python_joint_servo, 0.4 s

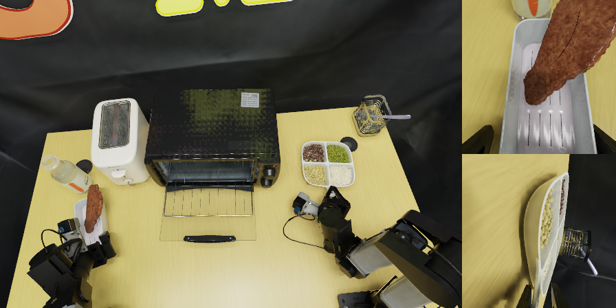R joints 31 103 10 62 46 -69, 310 -282 30, 88 -30 -36, 35 -9 93, 20. L joints 31 53 11 -5 11 12, 229 433 40, 68 19 -71, 26 -97 -1, 92. Camera 75 38 835, 44 -3 -90, -9 -100 -1
right.servo_j([0.549, 1.802, 0.171, 1.089, 0.799, -1.197])
right.gripper.move(0.020)
left.servo_j([0.549, 0.917, 0.198, -0.090, 0.195, 0.215])
left.gripper.move(0.092)

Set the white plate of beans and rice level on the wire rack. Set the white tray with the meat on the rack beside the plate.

right.servo_j([0.549, 1.805, 0.164, 1.104, 0.783, -1.210])
right.gripper.move(0.004)
left.servo_j([0.542, 0.920, 0.196, -0.085, 0.218, 0.221])
left.gripper.move(0.058)
